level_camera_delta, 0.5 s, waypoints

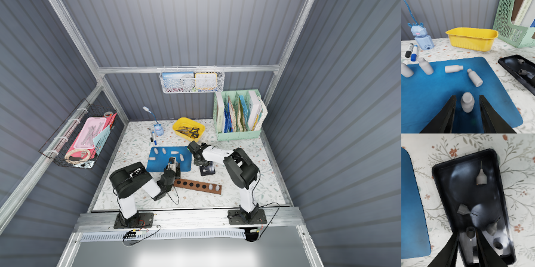R 3 867 455, 3 95 30, 99 0 -11, 27. L -172 853 437, 14 33 93, 99 0 -15, 41. Camera 892, -1 77 63, 100 1 0

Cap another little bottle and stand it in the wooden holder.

R503507494498499498501 L500506499499500501501
